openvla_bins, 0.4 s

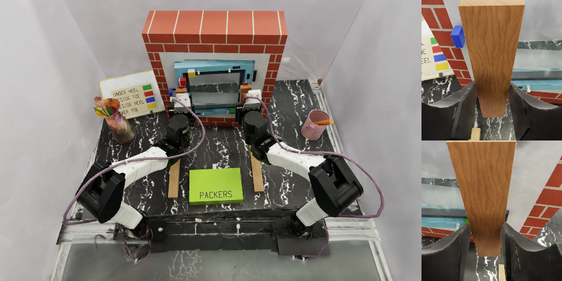R 137 -136 933, -5 -82 58, 100 -9 -4, 39. L -107 -124 933, -6 -82 58, 100 -5 3, 39. Camera 964, -4 -52 -85

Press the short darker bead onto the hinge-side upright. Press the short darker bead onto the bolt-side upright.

128 125 131 128 128 128 0 128 124 130 128 127 128 0
